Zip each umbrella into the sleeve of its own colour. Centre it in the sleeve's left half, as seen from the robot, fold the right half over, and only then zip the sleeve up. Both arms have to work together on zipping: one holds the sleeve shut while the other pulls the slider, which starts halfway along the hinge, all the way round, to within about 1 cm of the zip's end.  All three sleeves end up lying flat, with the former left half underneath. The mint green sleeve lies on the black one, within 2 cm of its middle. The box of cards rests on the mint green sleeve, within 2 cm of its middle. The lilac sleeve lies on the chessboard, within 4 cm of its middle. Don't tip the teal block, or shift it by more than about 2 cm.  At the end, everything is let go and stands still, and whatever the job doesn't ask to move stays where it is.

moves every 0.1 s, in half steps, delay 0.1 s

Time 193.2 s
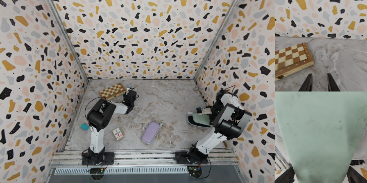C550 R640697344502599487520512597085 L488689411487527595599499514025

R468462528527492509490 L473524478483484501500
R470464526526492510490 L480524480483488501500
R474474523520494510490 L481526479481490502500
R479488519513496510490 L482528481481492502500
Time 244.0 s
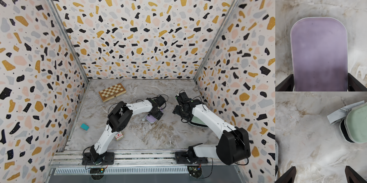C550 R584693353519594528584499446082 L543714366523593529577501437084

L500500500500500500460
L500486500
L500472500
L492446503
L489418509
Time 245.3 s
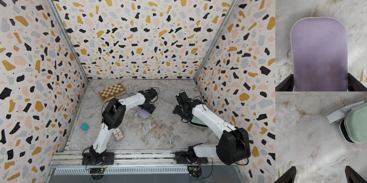C550 R584693353519594528584499446082 L525708375515595526582502443084

L454430541510504487490
L444426549513504487490
L458424541513504487490
L452424545513502487490
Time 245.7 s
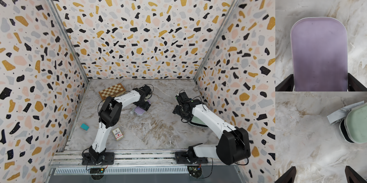C550 R584693353519594528584499446082 L516708381515596525584502445084

L449426545513502487490
L440426550513502487490
L457426539514504489490
L452426543514504489490
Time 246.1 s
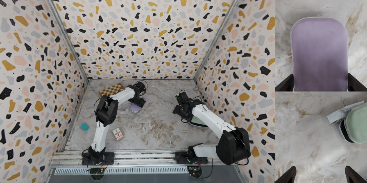C550 R584693353519594528584499446082 L506707387514596526585501448084

L451424544514504489490
L441422551514502489490
L459420545516502488490
L455418553517502489490
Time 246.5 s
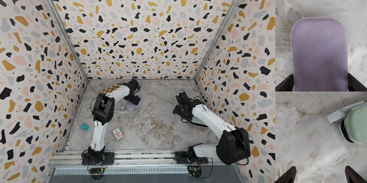C550 R584693353519594528584499446082 L496706392513596525587501450084

L454422554517504489490
L446424558517504489490
L460434546515504490490
L451444548512502493490
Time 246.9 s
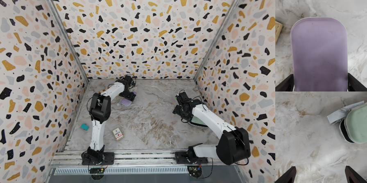C550 R584693353519594528584499446082 L489702398514595528588501452084

L451450548509502493490
L443454557509502493490
L459460545509502493490
L449464542508502494490
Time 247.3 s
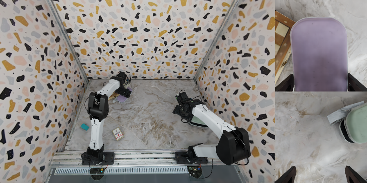C550 R584693353519594528584499446082 L477699406513595530590501456084

L448464544508502494490
L441462554509500493490
L456462545509502493490
L448464544511500494490
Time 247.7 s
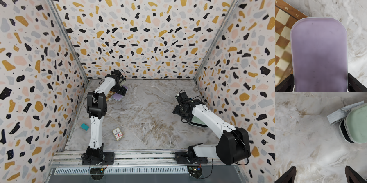C550 R584693353519594528584499446082 L468700412512595530591501459084

L448466544508502494490
L443466550509500493490
L458466543509502493490
L459468532509502495490
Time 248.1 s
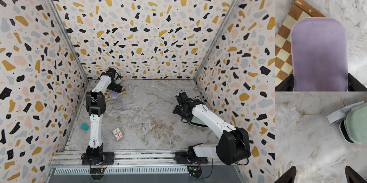C550 R584693353519594528584499446082 L459700417511595530593501462084

L468466528509504495490
L472466529509504495490
L477466529511504494490
L481466525509504493490
